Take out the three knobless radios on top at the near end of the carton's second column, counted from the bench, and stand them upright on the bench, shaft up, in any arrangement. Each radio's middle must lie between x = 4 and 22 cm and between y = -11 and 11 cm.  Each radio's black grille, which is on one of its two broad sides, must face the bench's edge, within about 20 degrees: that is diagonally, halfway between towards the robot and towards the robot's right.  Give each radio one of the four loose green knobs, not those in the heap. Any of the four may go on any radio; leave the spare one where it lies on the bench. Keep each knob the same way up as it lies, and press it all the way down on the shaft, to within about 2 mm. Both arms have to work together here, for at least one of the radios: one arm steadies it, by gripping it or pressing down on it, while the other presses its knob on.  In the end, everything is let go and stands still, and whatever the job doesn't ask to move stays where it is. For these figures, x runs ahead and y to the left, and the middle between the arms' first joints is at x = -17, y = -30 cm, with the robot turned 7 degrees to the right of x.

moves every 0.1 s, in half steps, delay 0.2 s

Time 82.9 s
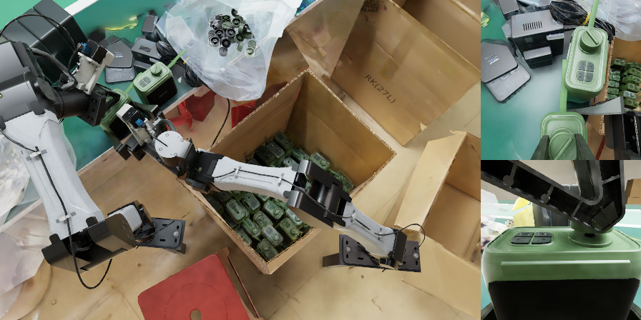C570 R429672340421499562562499579089 L432654344538574555583499444023

L500528498488500495490
L500524498488500495490
L500524498488500495490
L500524498488500495490
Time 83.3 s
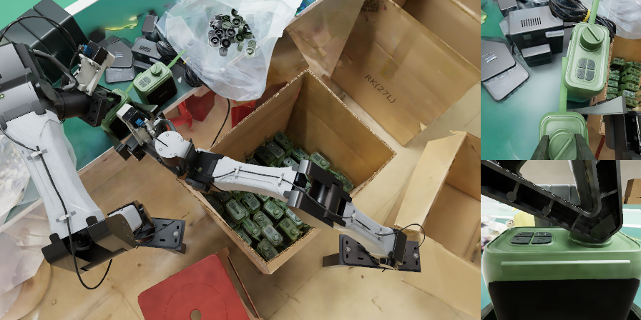C570 R429672340421499562562499579089 L432656344539575554583498444023

L500524498488500495490
L500524498488500495490
L500524498488500495490
L500524498488500495490
L500524498488500495490
L500524498488500495490
R498496500 L498512498494500497490
R498488500 L498502498500500500490
R498488500500500500514 L500502498500500500520
R498486500 L500504498498500500520
R498486502 L498504498498500500515
R498472500503500506500
R498472500503500506500
